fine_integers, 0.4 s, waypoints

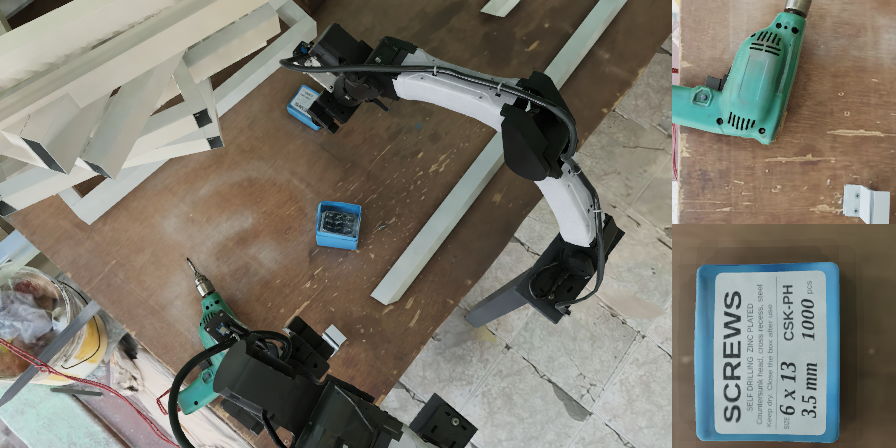R 533 -157 78, 41 4 -91, 9 -100 0, 92. L 280 270 318, 50 -1 -87, -1 -100 1, 92. Camera 182 244 1135, 17 -21 -96, -76 -65 0
53258,-15716,7781,-30462,-1408,-6485,9180,28018,27005,31804,30256,-53,8035,9180

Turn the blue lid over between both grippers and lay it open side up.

54770,-15234,6882,-30445,-1446,-6848,9180,28020,27005,31806,30255,-53,8038,9180
